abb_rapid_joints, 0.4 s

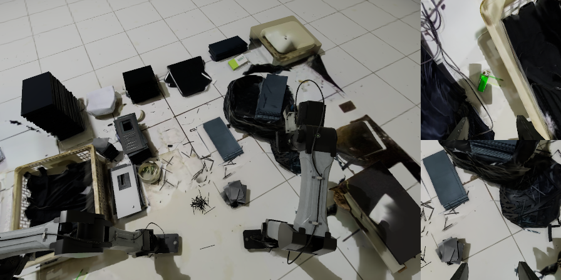R joints -12 77 99 -84 -5 -10, 274 -272 317, 46 -1 -89, 0 -100 1, 49. L joints 98 101 103 -85 -8 18, -71 564 220, -15 10 -98, 97 -16 -16, 51. Camera -92 -11 987, 50 0 -87, -4 -100 -2
T_ROB_R: MoveAbsJ [-11.5,77.1,98.5,-84.2,-4.7,-10.5], vmax, fine, tool0;
T_ROB_R: g_MoveTo 49.2;
T_ROB_L: MoveAbsJ [98.2,100.8,103.0,-85.4,-7.6,18.4], vmax, fine, tool0;
T_ROB_L: g_MoveTo 50.7;

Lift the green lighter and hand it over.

T_ROB_R: g_MoveTo 49.4;
T_ROB_L: MoveAbsJ [109.0,98.4,97.6,-84.6,-3.6,32.3], vmax, fine, tool0;
T_ROB_L: g_MoveTo 49.7;
